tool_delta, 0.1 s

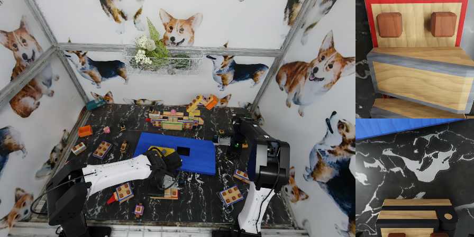R 305 765 425, 0 100 -1, 31 1 95, 85. L -71 742 232, -1 100 0, -4 0 -100, 63. Camera 803, 2 76 65, 100 -2 0

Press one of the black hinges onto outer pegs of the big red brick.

R501502513498500500501 L503501500501501500459
